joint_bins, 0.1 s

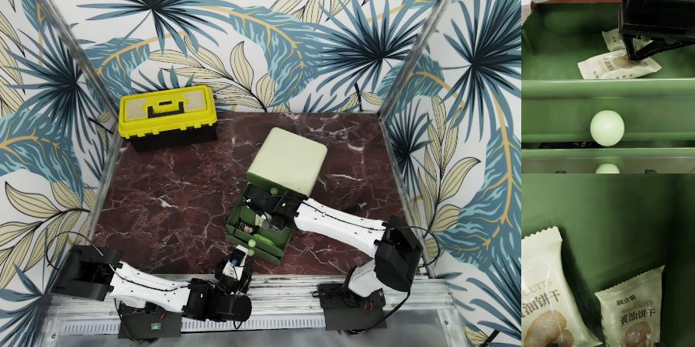R joints 56 88 66 -55 23 -12, 231 -83 124, 43 -5 -90, 82 -41 41, 50. L joints -100 78 27 0 -65 -46, 103 22 113, 83 -43 -36, -46 -89 -1, 43. Camera -111 -10 962, 50 -2 -86, -3 -100 1

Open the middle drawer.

130 127 135 117 124 130 146 128 128 128 128 128 128 124
